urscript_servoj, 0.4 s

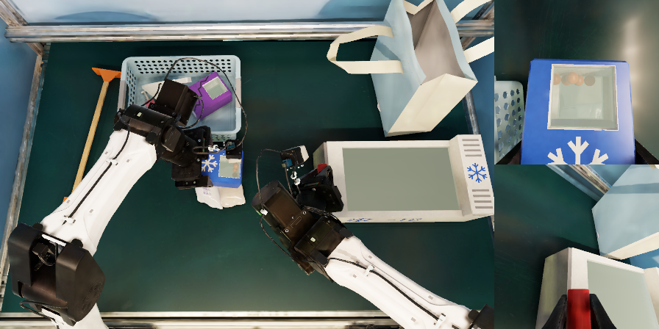R joints 47 94 57 -26 55 13, 347 -151 137, 78 -38 -51, 0 -80 60, 20. L joints -20 119 99 -62 22 68, 376 92 102, -2 -39 -92, -100 1 2, 80. Camera 150 -1 853, 29 1 -96, 0 -100 -1
servoj([0.8117, 1.6333, 0.9974, -0.4458, 0.9537, 0.2272]) # right
rq_move(200) # right
servoj([-0.3556, 2.0712, 1.7314, -1.0875, 0.3868, 1.1793]) # left
rq_move(32) # left

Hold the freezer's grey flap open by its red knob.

servoj([0.6782, 1.4245, 0.8659, -0.3294, 0.6540, 0.2853]) # right
rq_move(255) # right
rq_move(147) # left
